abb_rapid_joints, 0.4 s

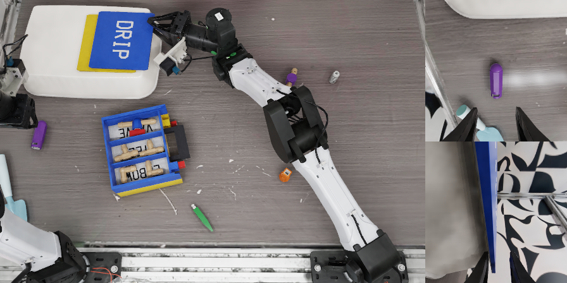R joints 30 171 140 31 -42 -91, 565 146 86, 32 95 0, -2 1 100, 25. L joints 22 102 79 -65 1 26, 306 427 94, 3 0 -100, -6 -100 0, 48. Camera -8 -7 851, 33 1 -94, 0 -100 -2
T_ROB_R: MoveAbsJ [30.2,171.3,139.6,30.7,-41.8,-91.1], vmax, fine, tool0;
T_ROB_R: g_MoveTo 25.2;
T_ROB_L: MoveAbsJ [22.4,101.6,78.8,-65.1,0.7,26.4], vmax, fine, tool0;
T_ROB_L: g_MoveTo 48.1;

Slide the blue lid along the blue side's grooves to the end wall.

T_ROB_R: MoveAbsJ [30.4,171.7,139.6,30.9,-41.3,-91.1], vmax, fine, tool0;
T_ROB_R: g_MoveTo 24.3;
T_ROB_L: MoveAbsJ [22.7,102.5,78.2,-65.4,0.1,26.7], vmax, fine, tool0;
T_ROB_L: g_MoveTo 48.2;
